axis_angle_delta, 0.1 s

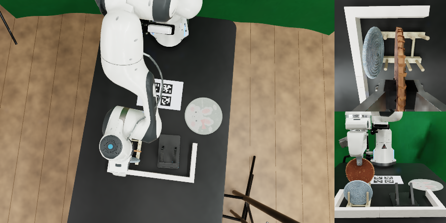R 566 -140 166, 0 0 -100, -100 8 0, 6. Camera 582 24 1242, -17 -1 -99, -5 100 0

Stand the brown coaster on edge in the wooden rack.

position: 0.7 -0.4 -0.3; rotation: -0.14 0.25 -0.96 1.0; gripper: 0.0
